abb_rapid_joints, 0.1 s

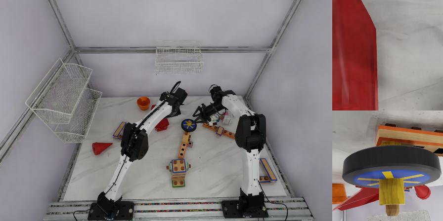R joints 8 132 115 -66 -46 107, 451 -120 119, -2 73 -69, -99 7 10, 48. L joints -36 139 135 -65 -21 -47, 485 30 128, 48 9 -87, 25 -97 4, 29. Camera -127 62 878, 65 -1 -76, -2 -100 0
T_ROB_R: MoveAbsJ [7.7,131.9,115.4,-66.4,-45.9,107.0], vmax, fine, tool0;
T_ROB_R: g_MoveTo 47.8;
T_ROB_L: MoveAbsJ [-35.5,138.6,135.2,-65.2,-20.9,-47.5], vmax, fine, tool0;
T_ROB_L: g_MoveTo 28.8;

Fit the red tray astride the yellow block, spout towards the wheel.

T_ROB_R: MoveAbsJ [7.6,130.9,115.0,-66.2,-46.1,107.1], vmax, fine, tool0;
T_ROB_R: g_MoveTo 48.3;
T_ROB_L: MoveAbsJ [-35.6,139.9,135.3,-65.8,-23.0,-47.6], vmax, fine, tool0;
T_ROB_L: g_MoveTo 28.3;
